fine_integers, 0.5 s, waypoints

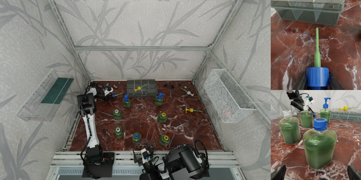R 59 33 54, 90 42 -9, 42 -91 0, 92. L 521 284 19, 29 -81 -51, -95 -32 -4, 32. Camera -115 56 886, 64 1 -77, 1 -100 -1
5894,3315,5394,-20694,-4537,-18979,9176,52130,28399,1938,18775,-13820,11088,3187

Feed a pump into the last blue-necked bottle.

5882,3316,5409,-20744,-4573,-18934,9172,49436,27087,11054,20192,-11385,8156,0
